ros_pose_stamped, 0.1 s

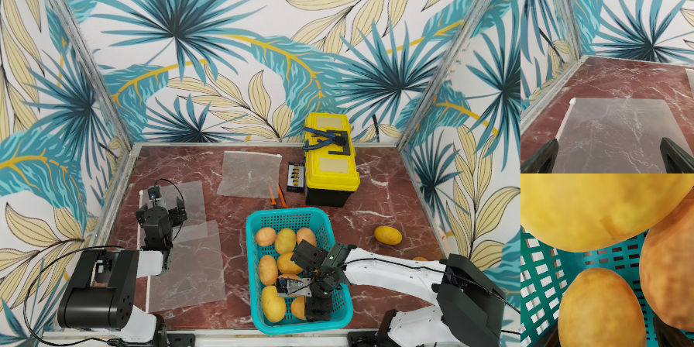R 97 -108 36, -17 18 -97, 98 -10 -20, 75. L 389 342 113, 92 25 -30, 26 -97 -1, 93. Camera -120 49 895, 63 -2 -78, -2 -100 2
right_pose: {position: {x: 0.0968, y: -0.1076, z: 0.0360}, orientation: {x: -0.743, y: -0.658, z: 0.005, w: 0.127}}
right_gripper: {position: 0.0753}
left_pose: {position: {x: 0.3891, y: 0.3418, z: 0.1131}, orientation: {x: -0.800, y: -0.101, z: -0.586, w: 0.082}}
left_gripper: {position: 0.0932}

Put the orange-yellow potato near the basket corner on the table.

right_pose: {position: {x: 0.0899, y: -0.1075, z: 0.0327}, orientation: {x: -0.734, y: -0.666, z: 0.014, w: 0.133}}
right_gripper: {position: 0.0344}
left_pose: {position: {x: 0.3891, y: 0.3419, z: 0.1132}, orientation: {x: -0.800, y: -0.101, z: -0.586, w: 0.082}}
